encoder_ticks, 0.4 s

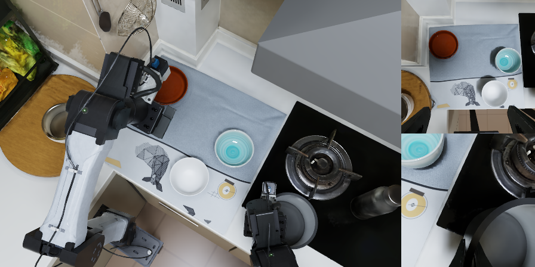R joints 42 70 35 -24 16 12, 246 -73 79, 56 13 -82, 38 -92 12, 11. L joints 12 76 99 -85 7 10, 271 268 315, 48 -2 -88, -1 -100 2, 92. Camera 42 7 1055, 29 17 -94, 51 -86 0
2529,2842,2447,1780,2235,2190,11,2188,2914,3171,1086,2123,2167,92

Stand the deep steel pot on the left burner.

2531,2792,2603,1610,2246,2192,0,2188,2914,3171,1086,2123,2167,92
